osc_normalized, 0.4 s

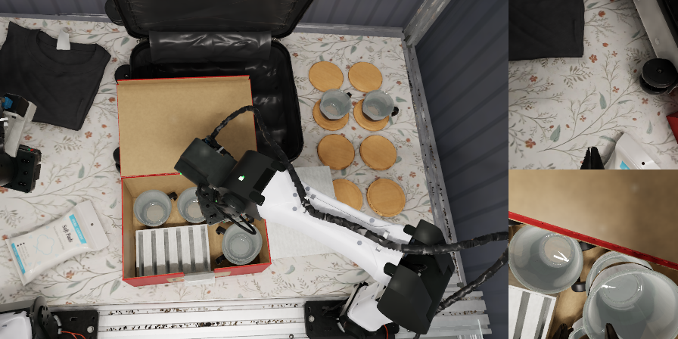R 220 -34 131, 20 8 -98, 37 -93 0, 27. L 292 306 182, 54 -15 -83, -26 -97 1, 0. Camera 1 7 886, 35 -13 -93, -4 -99 12

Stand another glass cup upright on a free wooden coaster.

[0.000, -0.002, -0.077, 0.000, 0.000, 0.000, 0.43, 0.000, 0.000, 0.000, 0.000, 0.000, 0.000, 1.00]
